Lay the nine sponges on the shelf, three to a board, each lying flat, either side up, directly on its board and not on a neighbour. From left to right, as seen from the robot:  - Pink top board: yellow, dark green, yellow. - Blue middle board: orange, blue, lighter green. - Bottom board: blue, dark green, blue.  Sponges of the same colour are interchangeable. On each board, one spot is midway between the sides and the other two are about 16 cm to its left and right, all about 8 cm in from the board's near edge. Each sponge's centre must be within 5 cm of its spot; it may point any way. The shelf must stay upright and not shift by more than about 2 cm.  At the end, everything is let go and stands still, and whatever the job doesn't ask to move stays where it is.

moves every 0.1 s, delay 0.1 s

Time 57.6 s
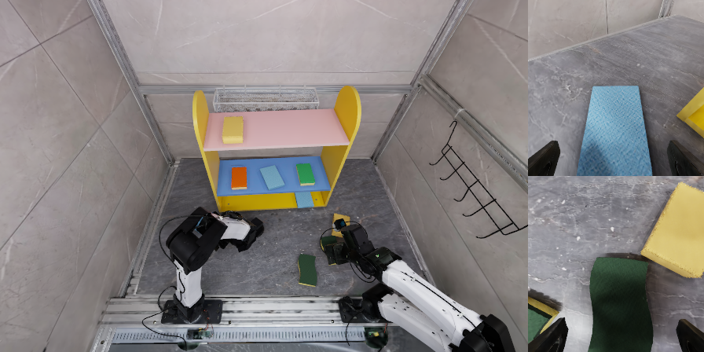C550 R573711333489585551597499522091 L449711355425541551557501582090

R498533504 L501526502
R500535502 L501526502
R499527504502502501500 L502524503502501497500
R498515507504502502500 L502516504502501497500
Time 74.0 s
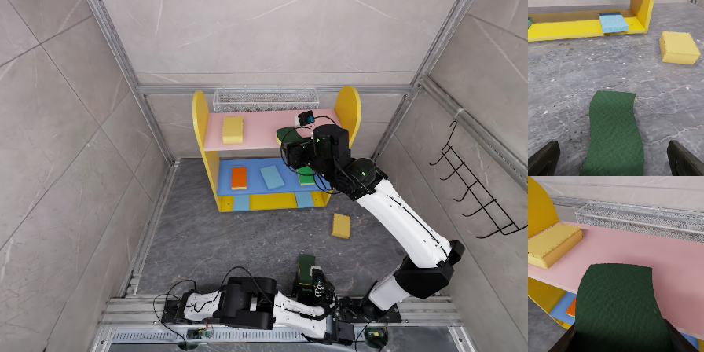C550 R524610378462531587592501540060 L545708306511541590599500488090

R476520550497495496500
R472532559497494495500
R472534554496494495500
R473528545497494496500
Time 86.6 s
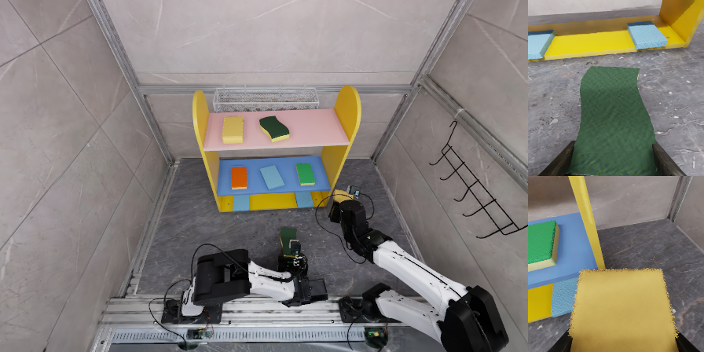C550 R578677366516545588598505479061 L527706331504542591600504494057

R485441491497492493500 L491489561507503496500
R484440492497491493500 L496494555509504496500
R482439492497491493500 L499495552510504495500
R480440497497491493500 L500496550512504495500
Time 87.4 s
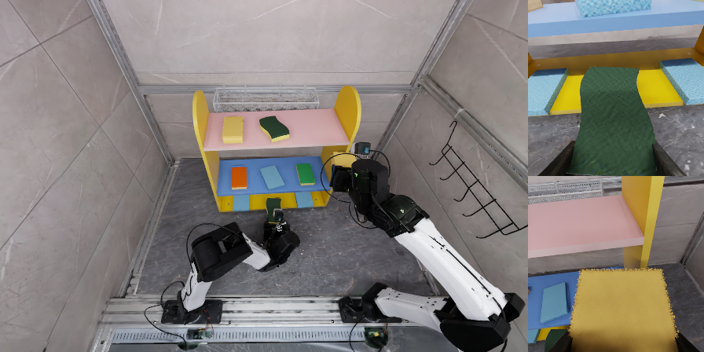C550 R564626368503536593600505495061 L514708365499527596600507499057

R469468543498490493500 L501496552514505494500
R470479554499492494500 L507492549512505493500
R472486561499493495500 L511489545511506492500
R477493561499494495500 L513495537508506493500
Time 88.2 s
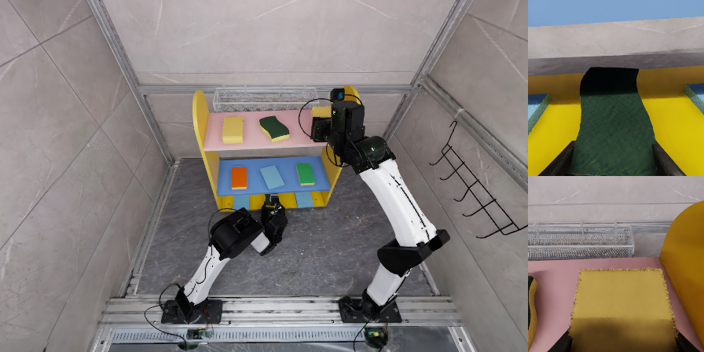C550 R550608399497532595600501502061 L512714388500518598600506499057

R494524526498496498500 L508495507505504495500
R494522518499496498500 L507493507505504494500
R494515514500496499500 L506494507505504494500
R495508511502497500500 L505495506505503495500
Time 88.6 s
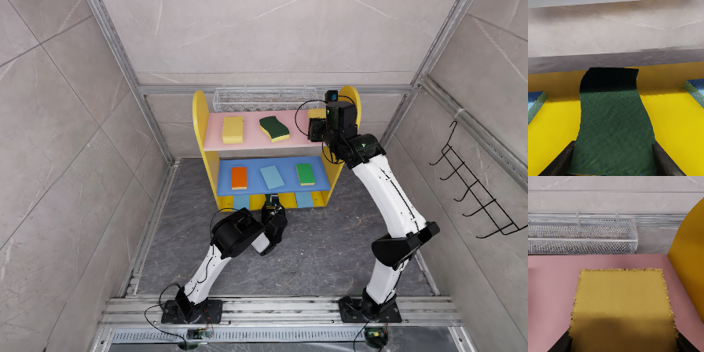C550 R550615405497536593600499503061 L512715388500518598600506498057

R496502508502497500500 L505495506505503495500
R497500507502497500500 L504495506504503495500
R498498506503497500500 L503494504504502496500
R498498506503497500500 L502493503503501497500
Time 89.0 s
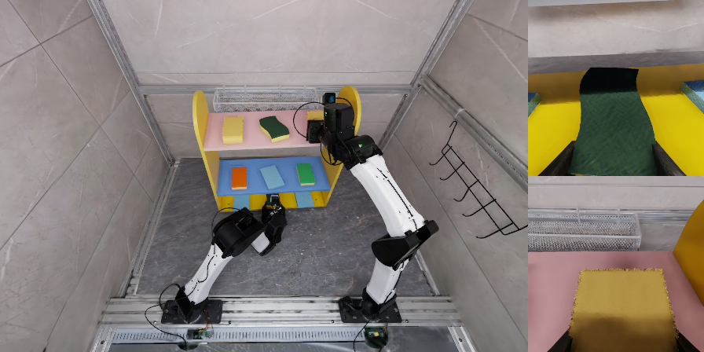C550 R549616406497536593600499504061 L513715389503517599600504496057

R498498506502498500500 L502495501502500498500
R499497504 L501497500
R499497502
R499497502
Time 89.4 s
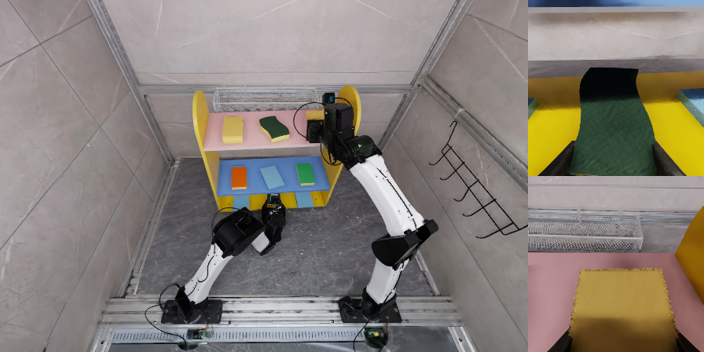C550 R549617407495535593600499505061 L514714390504514599600502496057

R499498502
hold
hold
hold
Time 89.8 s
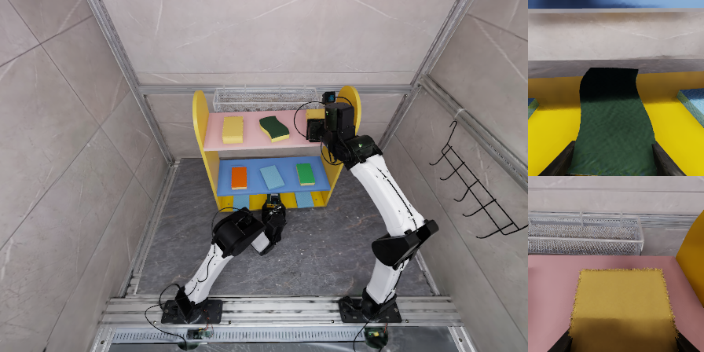C550 R549615407495534594600499506061 L514714390504514599600502496057

R500503501
R500504501
R500504501
R500504501499500500531 L499501500500500500535
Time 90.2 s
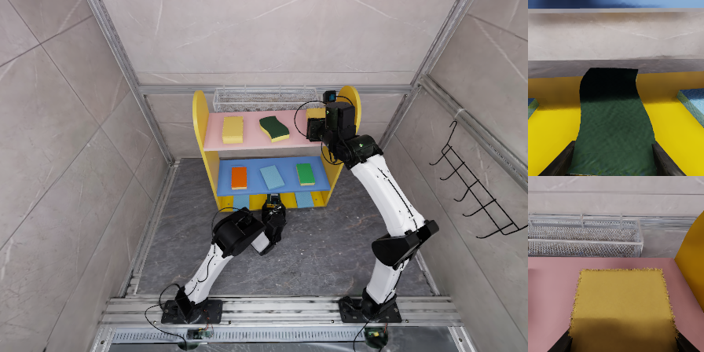C550 R549615407495534594600499506061 L514714390504514599600502496057

R500504501499500500532 L499501500500500500535
R500503501500500500517 L499501500500500500519
R499503500
R499503500
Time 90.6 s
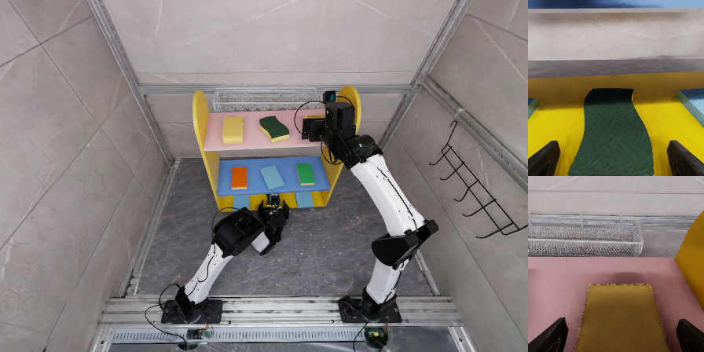C550 R549615407495534594600499506091 L514714390504514599600502496090

R500503500
R500498496 L500499495
R500493491 L500497490
R501484479 L499492477
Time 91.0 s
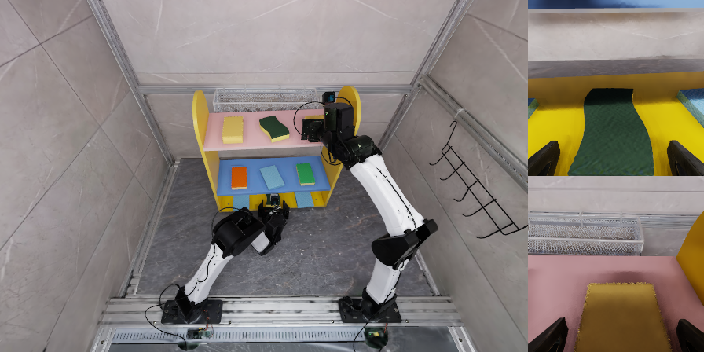C550 R549616408495534594600499506091 L514714390504514599600502496090

R504476468 L499486465
R506469448 L501473456
R508460431 L502462454504499496500
R512462422 L499460460504498495500
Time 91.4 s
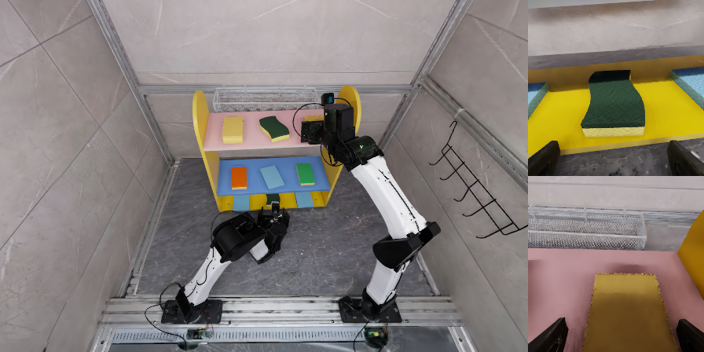C550 R547614402493536593600498508091 L514714379505517598600506494090

R515475423501503501500 L496466466503497496500
R515493437498504500500 L494476477501496497500
R512503451496504498500 L493484483500497499500
R510508468496504498500 L493492490
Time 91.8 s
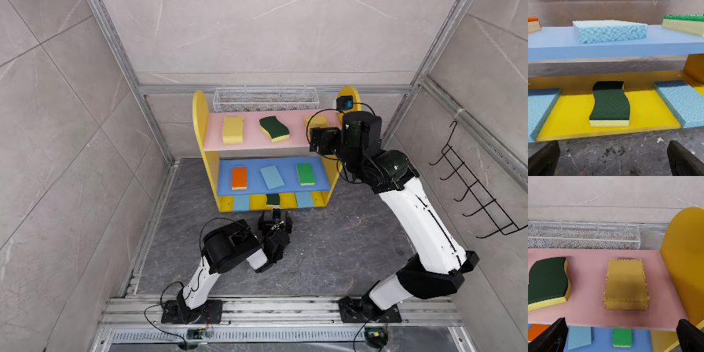C550 R549602379491530595600500510091 L515704369506513599600502494090

R509508477496504498500 L493496494
R509506485497504499500 L495497496
R509503488498503499500 L496496496
R509502490498503499500 L497495496
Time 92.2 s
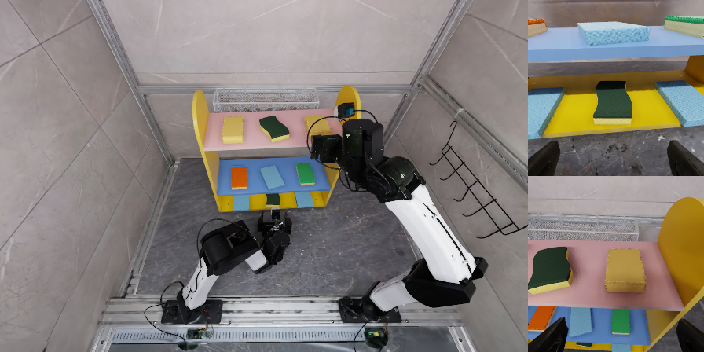C550 R549604374492532594600499508091 L514704368505514599600502495090

R508501490 L497495497
R507501491 L498495497
R507500491 L499497498
R506498492
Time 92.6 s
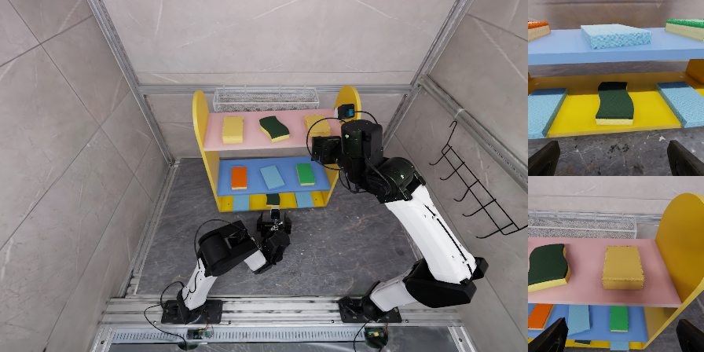C550 R550605373494534594600498507091 L513702367504514599600502496090

R505498494
R503499497
hold
hold
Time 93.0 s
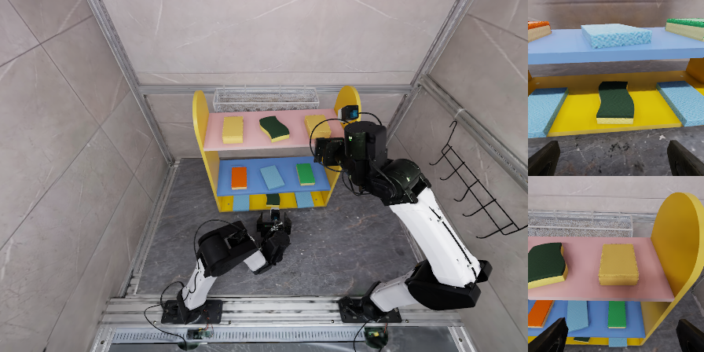C550 R552604371495534594600498506091 L513703367504514599600502496090

hold
hold
hold
hold
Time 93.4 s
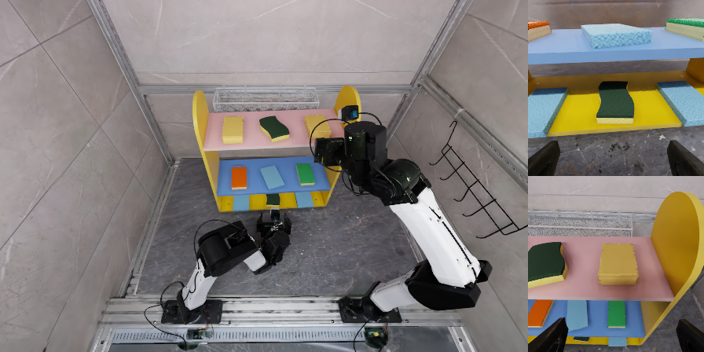C550 R552604371495534594600498506091 L513703367504514599600502496090

hold
hold
hold
hold
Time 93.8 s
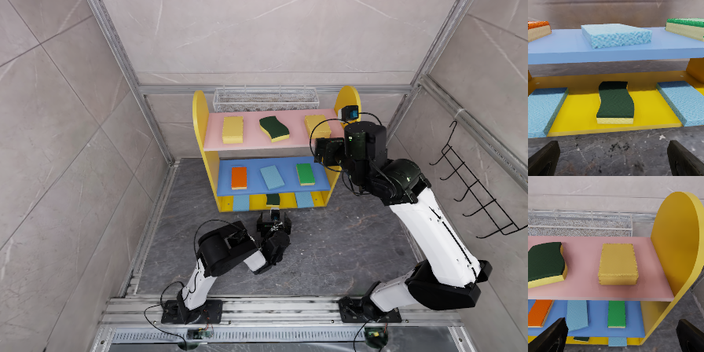C550 R552604371495534594600498506091 L513703367504514599600502496090

hold
hold
hold
hold
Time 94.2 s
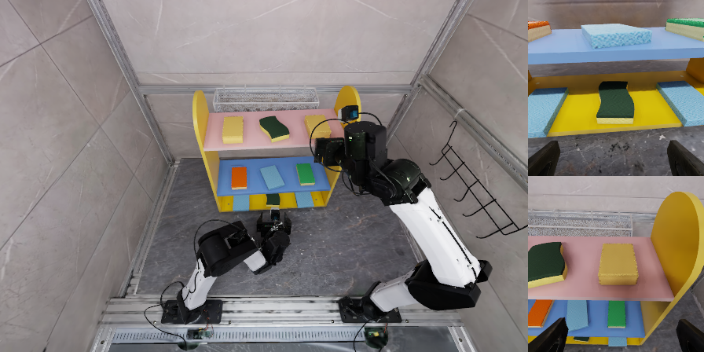C550 R552604371495534594600498506091 L513703367504514599600502496090

done
